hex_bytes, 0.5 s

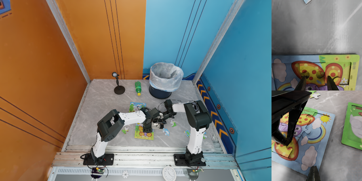R 144 878 392, -80 57 -19, -23 0 97, 0. L 101 872 319, 23 97 -5, -12 -3 -99, 31. Camera 897, 0 77 64, 100 1 0

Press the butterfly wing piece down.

800800800800800800FFF7E480A8487F47EA7F3CEC
